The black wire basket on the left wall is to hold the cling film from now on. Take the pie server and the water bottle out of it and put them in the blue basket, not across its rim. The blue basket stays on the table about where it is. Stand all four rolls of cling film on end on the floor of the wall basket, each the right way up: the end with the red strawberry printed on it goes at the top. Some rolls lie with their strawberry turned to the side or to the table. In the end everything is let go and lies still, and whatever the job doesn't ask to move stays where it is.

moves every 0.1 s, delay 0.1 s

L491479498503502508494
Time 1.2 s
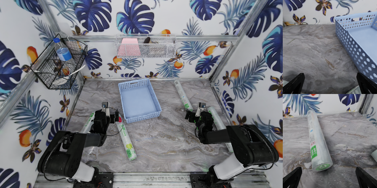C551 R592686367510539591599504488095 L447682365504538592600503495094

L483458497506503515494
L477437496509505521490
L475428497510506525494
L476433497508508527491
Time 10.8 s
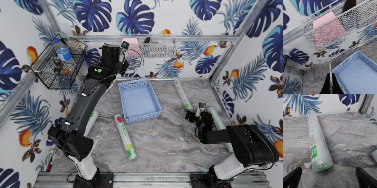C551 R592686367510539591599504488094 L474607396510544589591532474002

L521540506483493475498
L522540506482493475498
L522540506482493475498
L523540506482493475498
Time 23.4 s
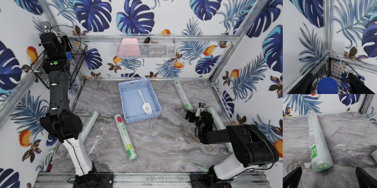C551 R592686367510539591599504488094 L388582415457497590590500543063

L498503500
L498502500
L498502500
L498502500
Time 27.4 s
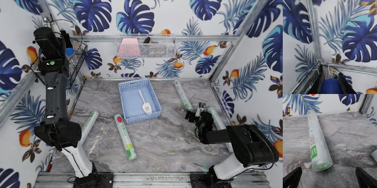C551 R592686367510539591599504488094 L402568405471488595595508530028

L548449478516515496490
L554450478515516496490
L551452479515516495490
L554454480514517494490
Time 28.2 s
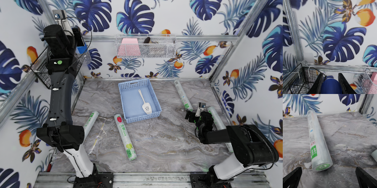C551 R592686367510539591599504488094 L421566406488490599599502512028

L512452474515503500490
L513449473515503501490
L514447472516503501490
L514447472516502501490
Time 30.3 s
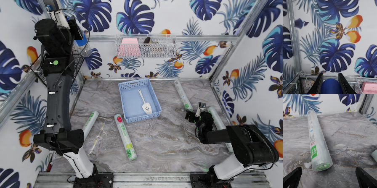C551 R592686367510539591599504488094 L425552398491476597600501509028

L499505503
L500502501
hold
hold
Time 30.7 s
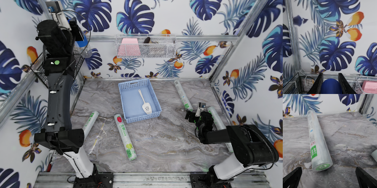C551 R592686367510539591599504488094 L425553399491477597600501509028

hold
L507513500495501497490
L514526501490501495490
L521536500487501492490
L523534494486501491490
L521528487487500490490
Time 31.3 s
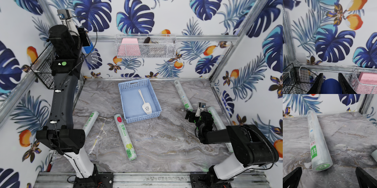C551 R592686367510539591599504488094 L432568404493492599600496507028

L517522484488499490490
L516523484488498490490
L517527486487498490490
L517532488486499490490
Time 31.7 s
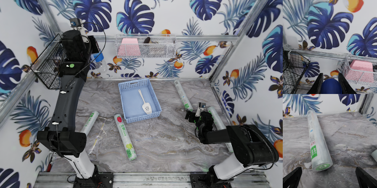C551 R592686367510539591599504488094 L439578403493506600599488507028

L517535490485499490490
L516536490484499490490
L516534490485498490490
L518537492484499490490
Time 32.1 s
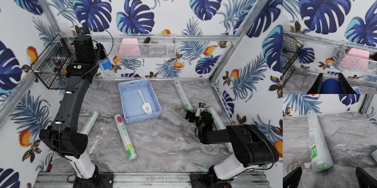C551 R592686367510539591599504488094 L446590402496522598598480509028

L518542494483499490490
L518547496482499490490
L518552499480499490490
L519556501479499490490
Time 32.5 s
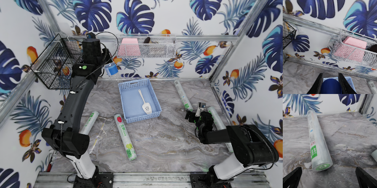C551 R592686367510539591599504488094 L453600401499534594595472511028

L520556500479499490490
L521550498480499490490
L521543496482500489490
L521539495483500489490
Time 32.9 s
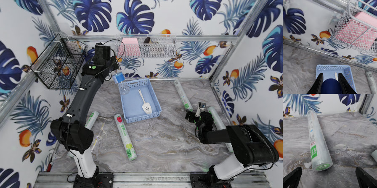C551 R592686367510539591599504488094 L460617402502552585593467518028

L522540495483500489490
L523542495482501489490
L524543495481501489490
L524544494481501489490
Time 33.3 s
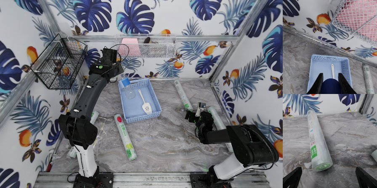C551 R592686367510539591599504488094 L467629403508563577589461523028

L524544493480501489490
L524544492480501489490
L523545492480501489490
L522546491480501490490
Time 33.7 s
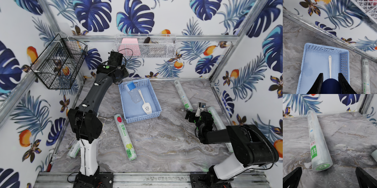C551 R592686367510539591599504488094 L474642404515573566585456529028

L522547491480501490490
L517533490484501492490
L514534490485501494490
L513536491485501495490
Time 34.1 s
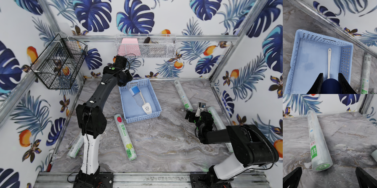C551 R592686367510539591599504488094 L479655404521580556582455534028

L513542494485501495490
L511537493486501496490
L508540492486501497490
L506539494487501498490
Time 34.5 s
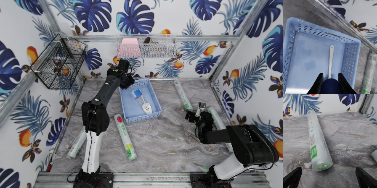C551 R592686367510539591599504488094 L482666405523584549581456538028

L505539495488501498490
L504534495489500499490
L503532494490500499490
L502526495492500499490
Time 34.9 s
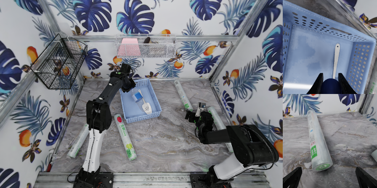C551 R592686367510539591599504488094 L483677406523587543581459541028

L501522495493500499490
L501521495493500499490
L501521494492500500490
L500521493492500500490
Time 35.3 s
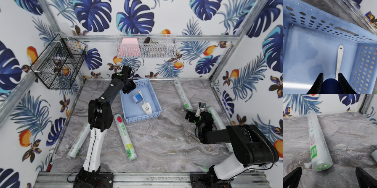C551 R592686367510539591599504488094 L483682408523588542581459542028

L500517492492500500490
L500515491492501500490
L499514491492500500490
L499518490492500500490
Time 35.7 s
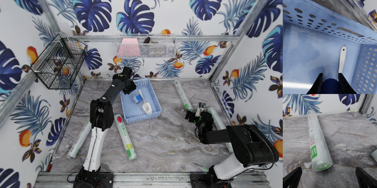C551 R592686367510539591599504488094 L484684409523588542581459542028

L497518488491500501490
L497517488491500501490
L497517488491500501490
L496516488491500501490
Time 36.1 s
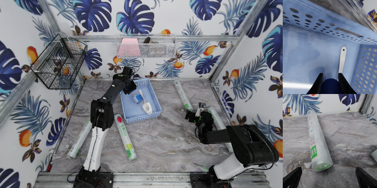C551 R592686367510539591599504488094 L484685409524588541581458541028

L495516487491500501490
L495516487491500502490
L496515487492500502490
L496511489493500502490
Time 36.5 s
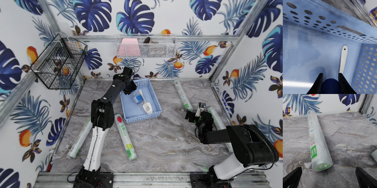C551 R592686367510539591599504488094 L484687408524589538581460543028

L497507492495500501490
L498503495
L499499498
L500496500
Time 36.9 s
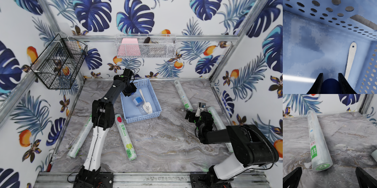C551 R592686367510539591599504488094 L484690406523591533582463545028

L500496501
L500496501
L500496501
L501496500
L501496500
L501496500
L500496500
L500496500
L500496501501500500529
L500496500501500500529
L500496500501500500525
L500497500
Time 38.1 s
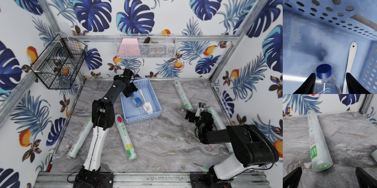C551 R592686367510539591599504488094 L484690406523591533582463544055

L500496501
L500497501
L498475499505499499500
L498451499509500498500
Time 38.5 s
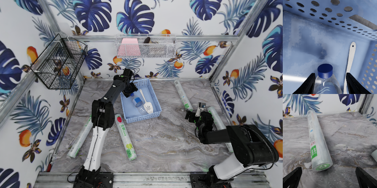C551 R592686367510539591599504488094 L484689406523591534582463544055

L494431495512501497500
L492421495515502496500
L482447484508505500506
L472476478502508504506
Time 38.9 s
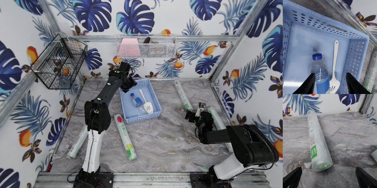C551 R592686367510539591599504488094 L482664403528584547580453537058

L466501473496511507500
L475514480495509506500
L477514477494511506506
L477511474494513507506
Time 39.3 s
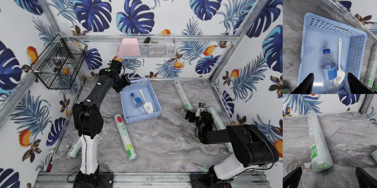C551 R592686367510539591599504488094 L472663396526586543584458534063

L472509468494514508500
L476506474495511506500
L474507473495511507505
L474509471494513507505
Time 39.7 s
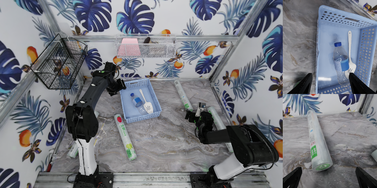C551 R592686367510539591599504488094 L464662389525589538589464527068

L470512465492514508500
L475510473493512506500
L475509472493512506505
L475510470493513507505
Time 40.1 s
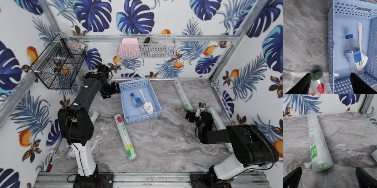C551 R592686367510539591599504488094 L455663381523592532594470519072

L470512463491514507500
L476509470493512506500
L475509471493512506506
L474510469492513507506
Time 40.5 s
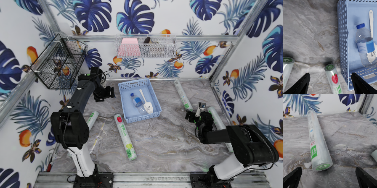C551 R592686367510539591599504488094 L447664373520594526596476512077

L469512463491514508500
L473510470492512507500
L473509469492512507505
L473509468491513507505
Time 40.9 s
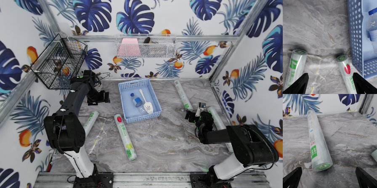C551 R592686367510539591599504488094 L438665365517596520598482503082

L469512462490514508500
L474510468491511507500
L474510468491512507506
L473509467491513507506
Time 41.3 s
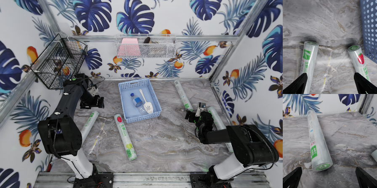C551 R592686367510539591599504488094 L430666357512598514599489495087

L469510464490514507500
L473509468491512506500
L478508472491511505505
L483508475492511504505
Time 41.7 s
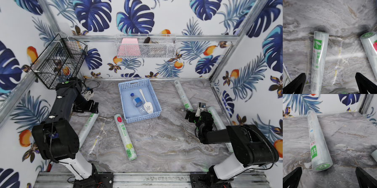C551 R592686367510539591599504488094 L422667349507599509599494485091

L481508476492509504500
L485508477492508504500
L488507480493507503500
L491507482493506502500
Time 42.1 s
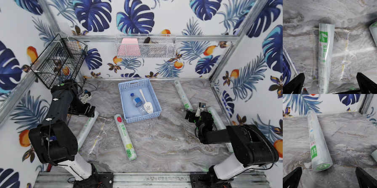C551 R592686367510539591599504488094 L416667345503600507598498479093

L491506484493505501500
L492506485493505501500
L493507485493504501500
L494507484493504501500
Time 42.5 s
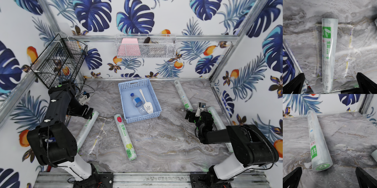C551 R592686367510539591599504488094 L413667343501600505597500476093

L496506486493503500500
L497505488494503500500
L499505490494502499500
L500505491495502499500
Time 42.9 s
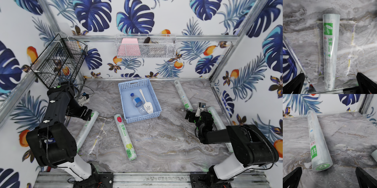C551 R592686367510539591599504488094 L412668342500600504597501475093

L500505491495501499500
L500505491495501499500
L500505492495501499500
L501505494496501499500
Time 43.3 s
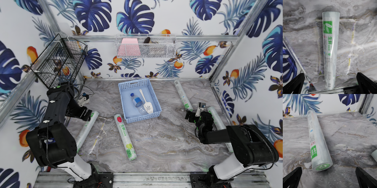C551 R592686367510539591599504488094 L412668340501600502597500474093

L501504496497500499500
L500504498
L500503500
L500503501
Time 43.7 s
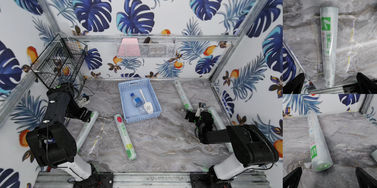C551 R592686367510539591599504488094 L412668339501600501596499473093

L500503501
L500503501
L500502501
hold
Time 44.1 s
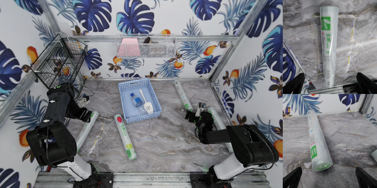C551 R592686367510539591599504488094 L412669339501600500596499473093

hold
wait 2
L499515501
L498530501500501500500
L497536502
